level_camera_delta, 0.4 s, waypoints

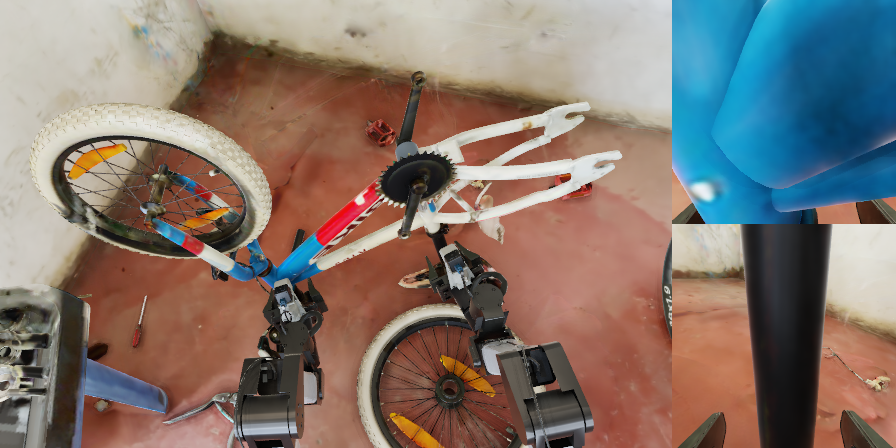R 88 978 523, -35 4 93, 92 -17 35, 69. L -253 1004 478, -22 9 97, 97 -7 23, 84. Camera 1117, -13 84 53, 99 15 0

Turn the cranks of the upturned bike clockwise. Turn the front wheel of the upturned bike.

R516478447502499500501 L507482445500491491501
